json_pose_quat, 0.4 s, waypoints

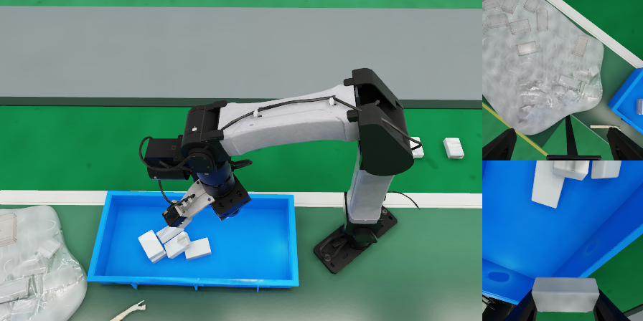R 195 -101 112, 0 -12 -99, 100 -5 0, 54. L 275 354 295, 44 0 -90, 1 -100 0, 92. Camera -88 72 800, 42 -32 -85, -60 -80 0
{"right": {"position": [0.195, -0.101, 0.112], "rotation": [0.044, 0.724, 0.687, -0.044], "gripper": 0.054}, "left": {"position": [0.275, 0.354, 0.295], "rotation": [0.000, -0.974, -0.005, -0.226], "gripper": 0.092}}

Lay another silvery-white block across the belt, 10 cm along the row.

{"right": {"position": [0.214, -0.248, 0.115], "rotation": [0.045, 0.770, 0.634, -0.049], "gripper": 0.044}}
